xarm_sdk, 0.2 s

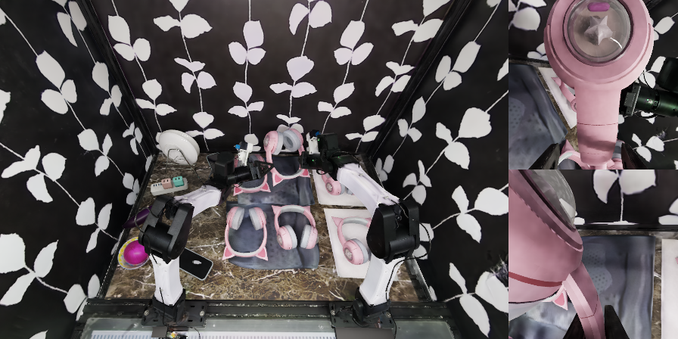R 519 -148 209, 69 32 -65, 19 -94 -27, 14. L 451 0 235, 42 -90 -12, -51 -35 79, 58. Camera -109 58 897, 64 -1 -77, 0 -100 2
right.set_servo_cartesian([518.6, -148.2, 209.1, -157.8, -45.3, -4.7])
right.set_gripper_position(132)
left.set_servo_cartesian([451.4, 0.0, 234.5, 99.0, -37.3, 19.6])
left.set_gripper_position(542)

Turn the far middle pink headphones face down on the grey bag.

right.set_servo_cartesian([518.6, -148.0, 209.1, -157.7, -45.3, -4.7])
right.set_gripper_position(0)
left.set_servo_cartesian([460.0, -8.5, 242.2, 97.9, -38.2, 20.8])
left.set_gripper_position(555)
